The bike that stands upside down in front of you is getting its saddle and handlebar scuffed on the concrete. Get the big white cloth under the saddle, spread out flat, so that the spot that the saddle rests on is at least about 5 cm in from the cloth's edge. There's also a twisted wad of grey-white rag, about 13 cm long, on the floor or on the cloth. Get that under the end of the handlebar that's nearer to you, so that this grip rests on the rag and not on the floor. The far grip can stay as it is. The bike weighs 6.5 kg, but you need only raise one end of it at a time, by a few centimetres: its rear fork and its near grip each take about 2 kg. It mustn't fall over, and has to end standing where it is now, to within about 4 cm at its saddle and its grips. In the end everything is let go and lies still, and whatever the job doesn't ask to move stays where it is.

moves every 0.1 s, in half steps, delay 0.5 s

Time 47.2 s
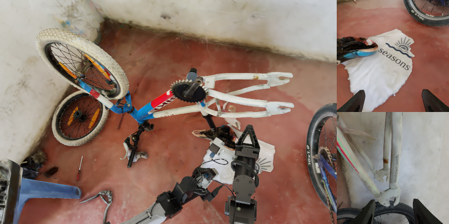C560 R520676319523485596496401485057 L488749295571554546554500416082

hold
hold
hold
hold
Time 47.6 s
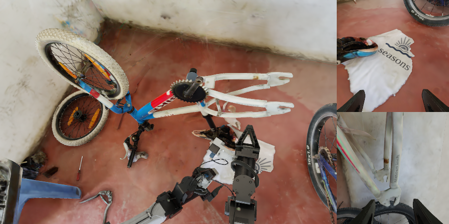C560 R520677319523485596496401486057 L488749295571553546554500416082

done
